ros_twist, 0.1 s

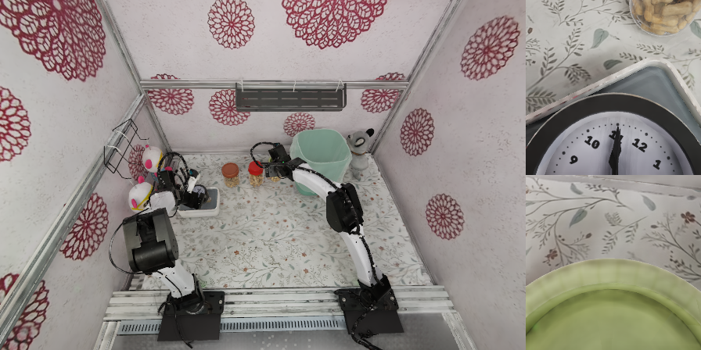R 548 -5 107, 66 13 -74, 16 -99 -3, 79. L 403 353 99, 57 -29 -77, -42 -91 3, 88. Camera -137 76 901, 63 -2 -78, -2 -100 1

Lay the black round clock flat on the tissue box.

right_twist: {linear: {x: -0.001, y: -0.002, z: -0.044}, angular: {x: 0.00, y: 0.00, z: 0.00}}
right_gripper: {position: 0.037}
left_twist: {linear: {x: -0.001, y: 0.002, z: 0.003}, angular: {x: 0.01, y: 0.02, z: 0.01}}
left_gripper: {position: 0.048}
